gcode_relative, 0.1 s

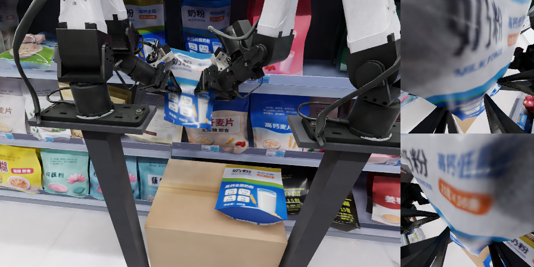R 264 56 5, 43 62 -65, 45 -77 -45, 60. L 266 160 5, 41 -65 -64, -54 -74 40, 54. Camera -362 3 282, 83 9 -56, 12 -99 1

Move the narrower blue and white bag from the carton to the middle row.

T1 G91 G1 X5.4 Y-2.9 Z24.2 A0.0 B-5.9 C-0.4 S55.1
T2 G91 G1 X7.1 Y-1.8 Z23.7 A0.1 B-6.1 C0.2 S49.1
